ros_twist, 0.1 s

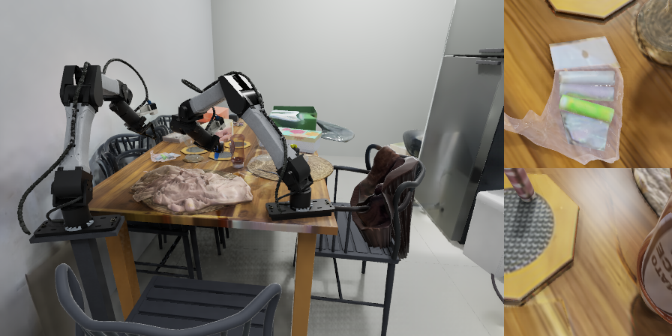R 417 -82 78, 53 -52 -67, -74 -67 -6, 16. L 523 207 126, 36 -48 -80, -79 -62 1, 93. Camera -727 -57 451, 92 -14 -37, -15 -99 0

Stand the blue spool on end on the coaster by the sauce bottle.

right_twist: {linear: {x: 0.108, y: -0.022, z: -0.018}, angular: {x: -0.27, y: -0.18, z: 0.17}}
right_gripper: {position: 0.013}
left_twist: {linear: {x: 0.000, y: 0.000, z: 0.000}, angular: {x: 0.00, y: 0.00, z: 0.00}}
left_gripper: {position: 0.093}
